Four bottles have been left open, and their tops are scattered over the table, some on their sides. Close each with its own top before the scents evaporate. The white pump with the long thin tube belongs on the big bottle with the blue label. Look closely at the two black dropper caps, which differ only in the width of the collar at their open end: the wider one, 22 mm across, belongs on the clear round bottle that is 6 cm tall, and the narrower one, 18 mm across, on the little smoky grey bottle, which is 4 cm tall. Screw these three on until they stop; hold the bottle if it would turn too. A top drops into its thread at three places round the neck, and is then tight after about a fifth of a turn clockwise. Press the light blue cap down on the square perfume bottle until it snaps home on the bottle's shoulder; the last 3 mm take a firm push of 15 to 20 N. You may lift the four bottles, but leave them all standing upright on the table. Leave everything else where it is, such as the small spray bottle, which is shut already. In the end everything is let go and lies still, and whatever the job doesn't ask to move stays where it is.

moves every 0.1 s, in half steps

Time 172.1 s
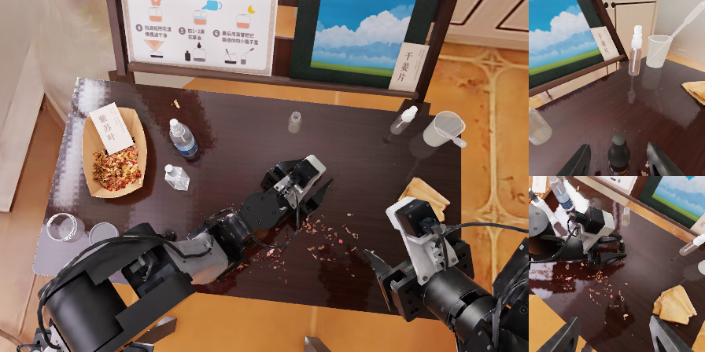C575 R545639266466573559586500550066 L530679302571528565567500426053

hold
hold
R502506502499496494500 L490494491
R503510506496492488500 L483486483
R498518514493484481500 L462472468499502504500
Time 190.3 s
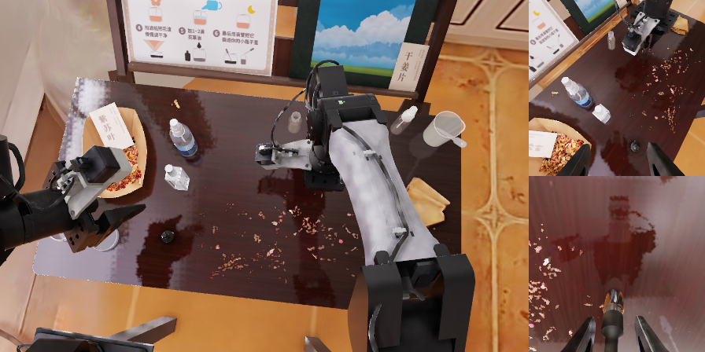C575 R529681299500600499499501600038 L458639282562569538553499415053

R498496512506384499500
R498496512506428499500
R498496512506464499500
R498496512506482499500
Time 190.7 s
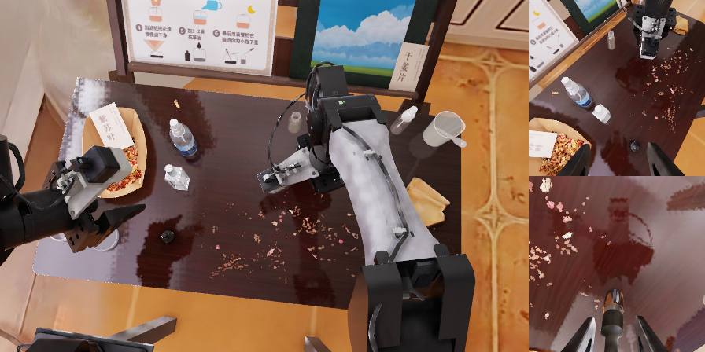C575 R529681299500600499463501593038 L458639282562569538553499415053

R498496512506490499500
R498496512506494499500
R498496512506496499500
R498496512506498499500
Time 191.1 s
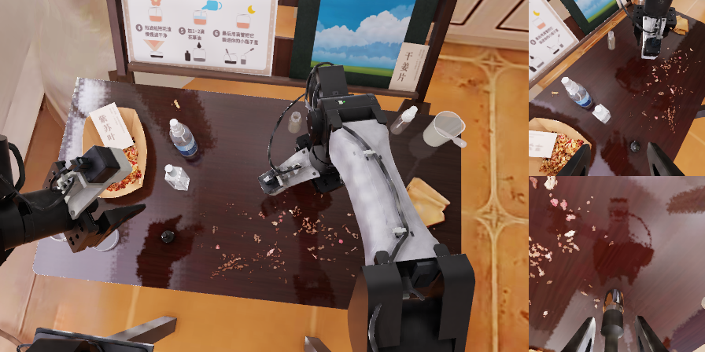C575 R529681299500600499460501592038 L458639282562569538553499415053

R498496512
R500496512
R500496512
R498496512
R498496512
R499498508
R501498504
R500498502506500499495
R499496506506500499495
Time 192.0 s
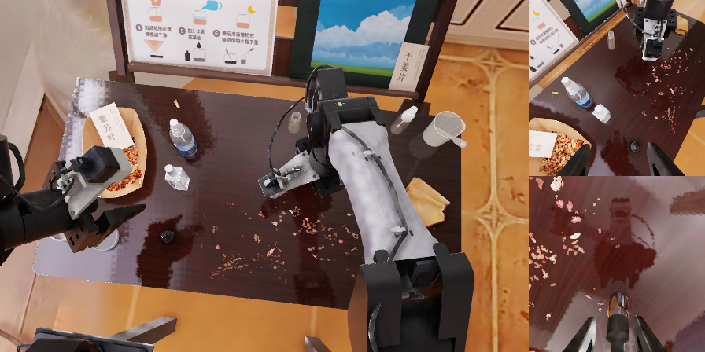C575 R529682297500600497460502591035 L458639282562569538553499415053

R500490512508500501490
R498490514510500500490
R498488514510500500490
R498488514510500500490
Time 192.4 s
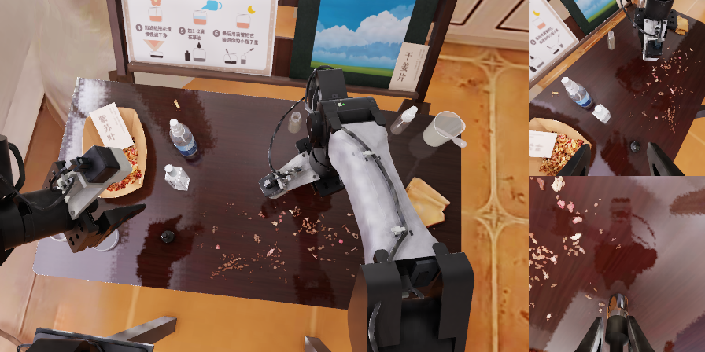C575 R529682297500600497459502591021 L458639282562569538553499415053

R498488514510500500490
R498488514510500500490
R498490514510500500495
R498490514508500501495
